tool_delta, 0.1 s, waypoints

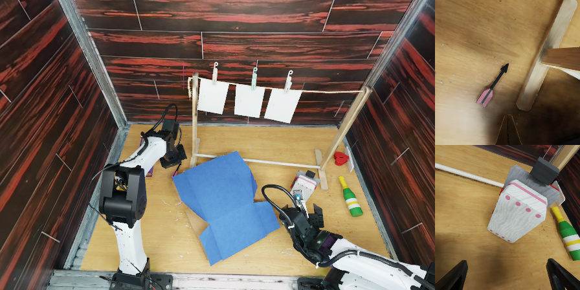R 303 795 346, 29 49 82, 94 -33 -13, 91. L -170 804 553, 8 95 31, 93 -18 31, 0. Camera 893, 0 78 63, 100 0 0

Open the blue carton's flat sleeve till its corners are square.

R491489468522482470501 L499541521494479498501
